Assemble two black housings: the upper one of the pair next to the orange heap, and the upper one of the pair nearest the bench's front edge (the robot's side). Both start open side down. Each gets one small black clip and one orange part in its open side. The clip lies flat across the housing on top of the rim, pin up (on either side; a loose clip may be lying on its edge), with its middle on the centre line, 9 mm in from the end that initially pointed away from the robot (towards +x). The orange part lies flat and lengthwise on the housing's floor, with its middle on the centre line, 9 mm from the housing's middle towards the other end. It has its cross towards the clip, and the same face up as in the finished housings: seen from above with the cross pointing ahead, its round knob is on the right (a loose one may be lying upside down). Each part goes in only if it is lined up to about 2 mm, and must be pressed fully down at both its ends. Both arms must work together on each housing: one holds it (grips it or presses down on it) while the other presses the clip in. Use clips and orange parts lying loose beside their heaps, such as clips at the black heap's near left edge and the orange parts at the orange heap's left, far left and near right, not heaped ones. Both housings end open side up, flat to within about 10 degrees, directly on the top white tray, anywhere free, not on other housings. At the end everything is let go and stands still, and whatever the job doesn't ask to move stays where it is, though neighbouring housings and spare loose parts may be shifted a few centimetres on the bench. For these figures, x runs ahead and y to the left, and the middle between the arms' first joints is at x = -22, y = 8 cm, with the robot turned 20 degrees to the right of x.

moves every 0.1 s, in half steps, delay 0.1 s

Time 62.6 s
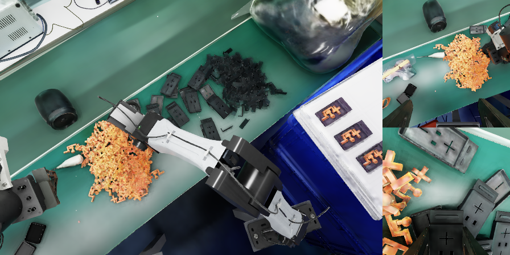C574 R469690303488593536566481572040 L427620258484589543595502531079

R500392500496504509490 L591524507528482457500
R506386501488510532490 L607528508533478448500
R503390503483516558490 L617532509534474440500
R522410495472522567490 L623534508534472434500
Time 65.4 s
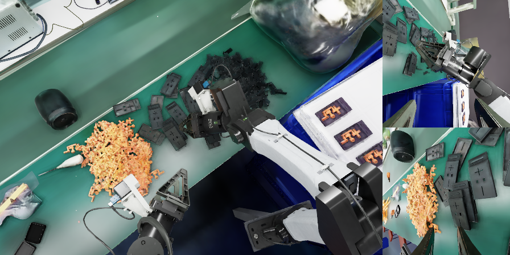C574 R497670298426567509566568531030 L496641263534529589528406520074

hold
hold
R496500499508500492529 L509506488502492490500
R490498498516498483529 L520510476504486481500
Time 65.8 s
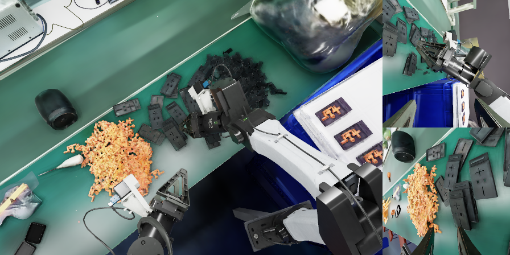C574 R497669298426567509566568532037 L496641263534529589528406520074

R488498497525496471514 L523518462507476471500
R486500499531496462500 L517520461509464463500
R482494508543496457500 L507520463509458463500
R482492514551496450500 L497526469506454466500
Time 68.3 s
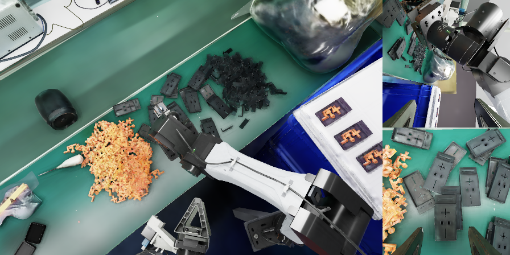C574 R489677295473586544582497556059 L507646249516508598489401510074

R497538503496502493500
R494532507
R488520516
R488520518
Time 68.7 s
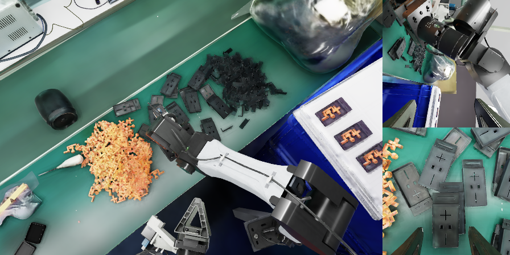C574 R489683295477588541582495557059 L507646249516508598489401510074

R492520517
R496518516
R497510514
R497508512
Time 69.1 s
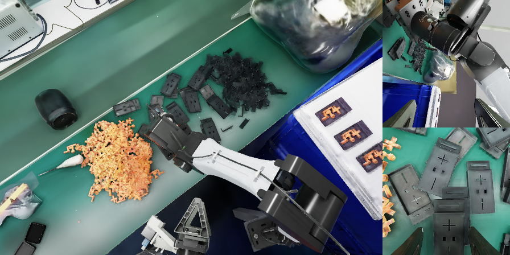C574 R487687296477588542582495557059 L507646249516508598489401510074

R497510514
R496512516
R496514516
R499508514
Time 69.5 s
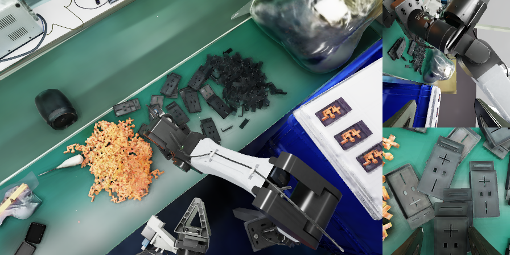C574 R486689296477588542582495557059 L507646249516508598489401510074

R499502512
R501498513
R501498513
R501498513
R502498511
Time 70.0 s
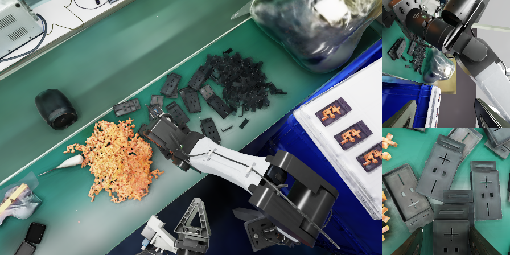C574 R486690297477588542582495557059 L507646249516508598489401510074

R501500506
hold
hold
hold
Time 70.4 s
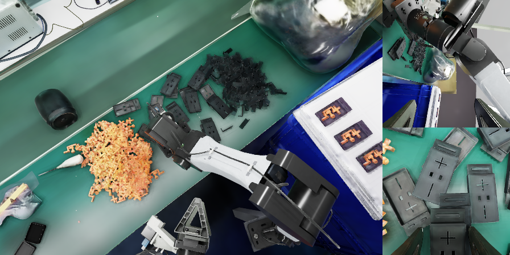C574 R486690298476587543583495556059 L507646249516508598489401510074

R500498500
R499498498
R499496498500498500474
R499498498500498500474
R499496498500498500487
R499498498498500500492
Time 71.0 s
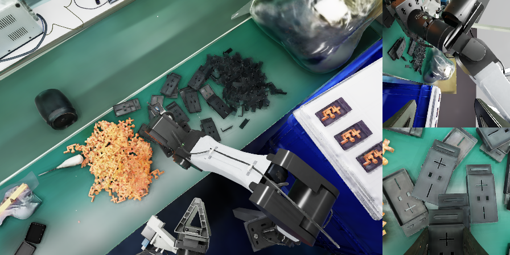C574 R486690299476587543583495556041 L507646249516508598489401510074

R499498498500500500492
R499498498500500500492
hold
hold
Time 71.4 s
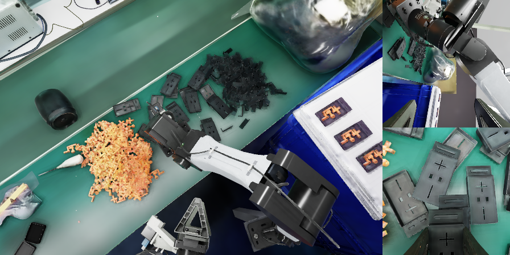C574 R486689299476587543583495556041 L507646249516508598489401510074

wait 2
R502496499
R502492499
R500480500
R498470501
R495430503501500506490
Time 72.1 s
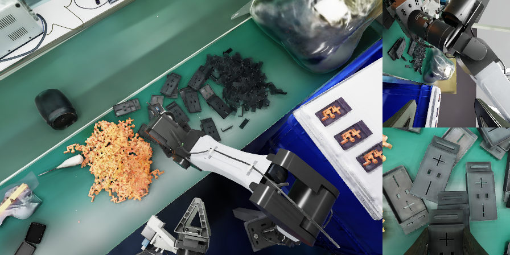C574 R487690298478588541582494556041 L507646249516508598489401510074

R495394505500500510490
R499388504492504533490
R505402505484510554490
R524436493472512559490
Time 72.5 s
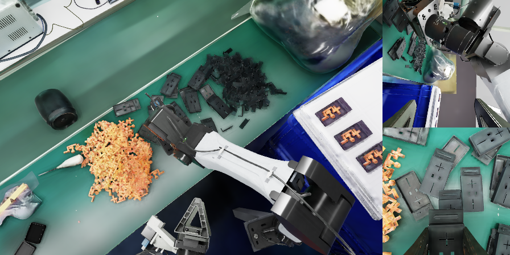C574 R488677298473588539583501556041 L507646249516508598489401510074

R533468475462510559490
R531482464456506558490
R527480461455506561490
R524472460457506564490
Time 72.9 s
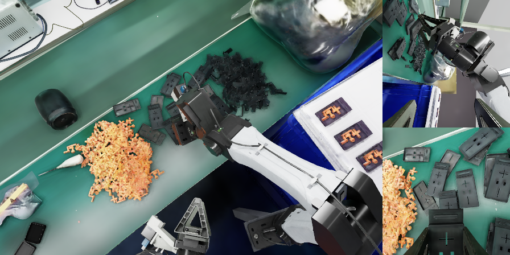C574 R494671300451582529583533546041 L507646249516508598489401510074

R524470458454504565490
R524468458454504565490
R524468456454502565490
R525466454454502565490
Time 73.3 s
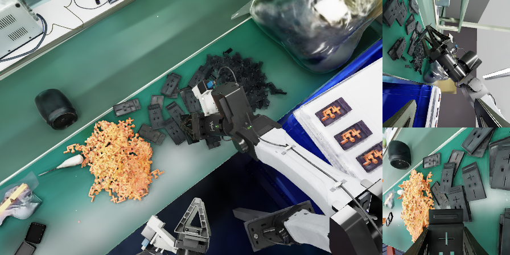C574 R500666299428566520569565531041 L507646249516508598489401510074

R525464452452502565490
R528464451450502564490
R530464451450500564490
R527470453452498557490
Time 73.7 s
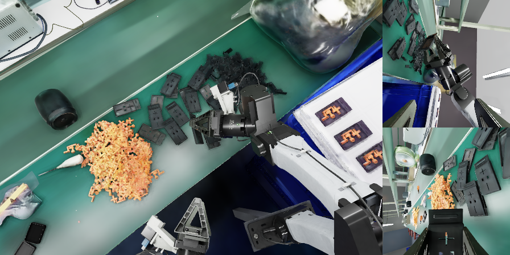C574 R505661298410541516544589515040 L507646249516508598489401510074

R525476452452496548490
R521484454454496541490
R520494459455496533490
R514510464459496519490
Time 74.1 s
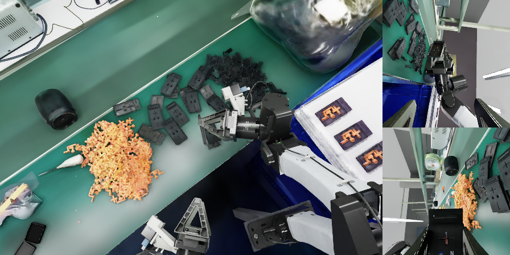C574 R509654295402517514518598505040 L507646249516508598489401510074

R509518469465496508490
R505516477476496505490 L502508519
R504512482487498503490 L505516542
R506514483489498502490 L508526565497500503500
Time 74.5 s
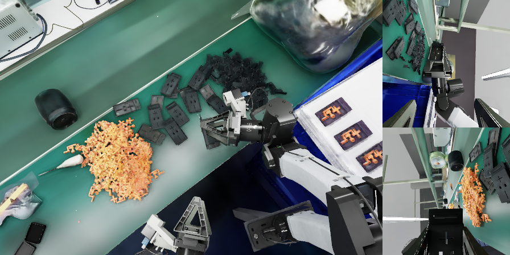C574 R510654294401512511511599493040 L506645251515507599486401509074

R506516483490498500490 L515534575496504507500
R503510488 L522534575497508505500
R501504494 L527530570497510503500
R501504496 L529524560500510502500
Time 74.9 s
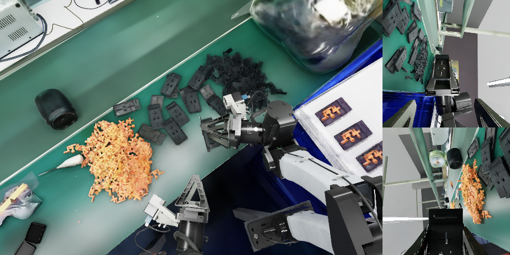C574 R510655292401512510511599489040 L506653263511510599490401511074

L531514554502510499500
L528498537503508497500
L524488522503506497500
L520476513504504493500
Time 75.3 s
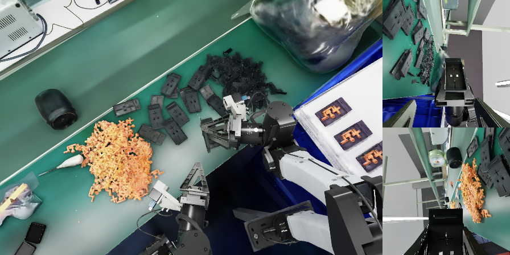C574 R510656291401512510511599489040 L507659269514513598493401514074

L516474512506502493500
L513476513506500493500
L511476513506500493500
L508482510503500495500
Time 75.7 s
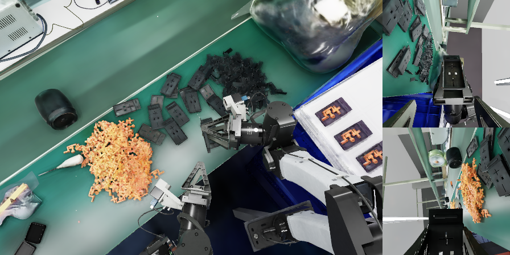C574 R510656291401512510511599488040 L509658270515512598492401513074

L503490505
L501494502
hold
hold
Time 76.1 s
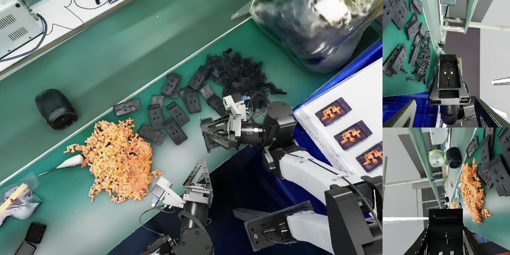C574 R510656291401512510511599488040 L509657271516511598491401512074

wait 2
L504496517
L509494531500498502500
L514496536
L513506525497500505500
L507510522497502505500
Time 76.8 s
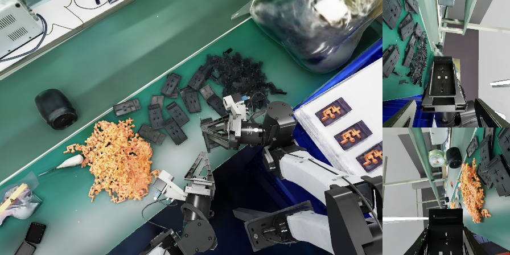C574 R510656291401512510511599488040 L511654276514510599490401511074

L506510520
L506512518
L509512516
L507510516
